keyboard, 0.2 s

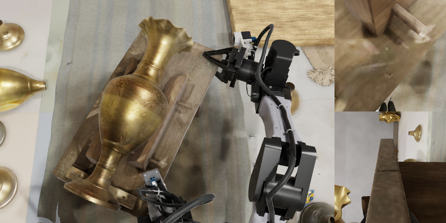R 123 726 526, -93 5 37, 6 100 3, 31. L 1 736 158, -16 72 67, 95 -8 31, 0. Camera 970, 2 89 45, 100 -3 0

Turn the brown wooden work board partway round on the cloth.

R> d12 r1 s18 e1 x31 L> a21 r4 w3 k1 q1
